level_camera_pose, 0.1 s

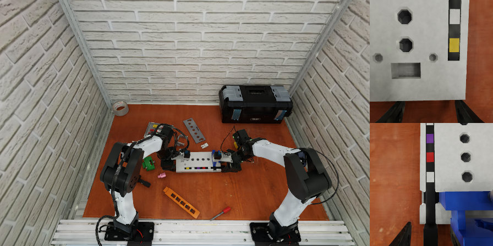R 199 859 402, -53 85 -2, -2 1 100, 48. L -51 872 422, 33 94 -1, 2 -2 -100, 64. Camera 895, 1 78 62, 100 -1 0
R550715351447585498498501600048 L487718355533594499502498400064

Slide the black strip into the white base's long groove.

R550714350447585497497501600047
